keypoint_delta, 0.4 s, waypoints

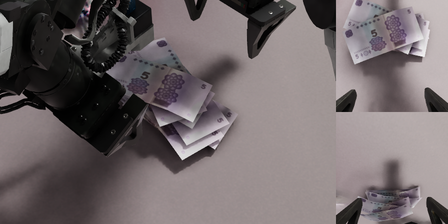R 74 635 620, -10 98 -15, 71 -3 -70, 94. L -72 625 480, 32 90 30, 72 -3 -69, 94. Camera 712, 0 79 61, 100 0 0

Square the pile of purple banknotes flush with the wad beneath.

R497501498501502492500495491 L503501500502498494507501499
